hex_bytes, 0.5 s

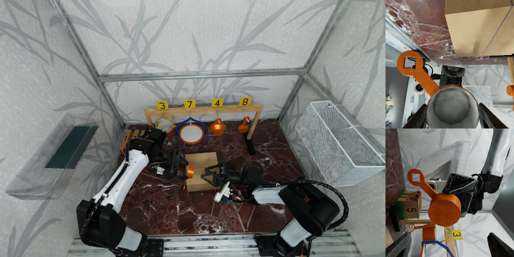R 36 646 297, -98 -17 8, 16 -98 -14, 90. L -51 638 309, 77 64 -9, 8 4 100, 61. Camera 869, -2 76 65, 100 3 0

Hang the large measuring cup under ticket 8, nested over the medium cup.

7F78018207F77F37FA017800800800800800800C65
